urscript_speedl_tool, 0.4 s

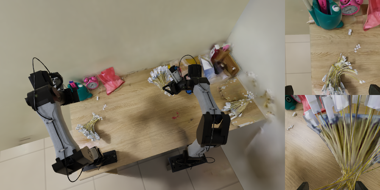R 142 807 480, -69 64 33, 64 34 69, 57. L -365 689 342, -11 90 42, 96 -2 28, 92. Camera 992, 0 89 46, 100 0 0

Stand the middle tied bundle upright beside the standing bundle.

speedl(in_tool([0.006, 0.020, -0.076, -0.14, -0.01, 0.71]), a=5) # right
rq_move(206) # right
speedl(in_tool([0.000, 0.000, 0.000, 0.00, 0.00, 0.00]), a=5) # left
rq_move(0) # left
